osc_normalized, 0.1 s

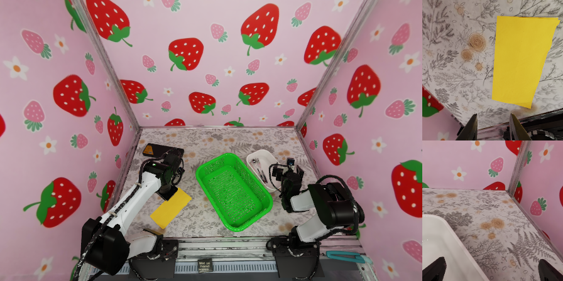R 354 -350 113, 92 -34 -21, -31 -93 18, 96. L 202 272 146, 12 20 -97, -59 -77 -23, 33. Camera -119 63 898, 64 -1 -77, -2 -100 0

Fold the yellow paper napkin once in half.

done
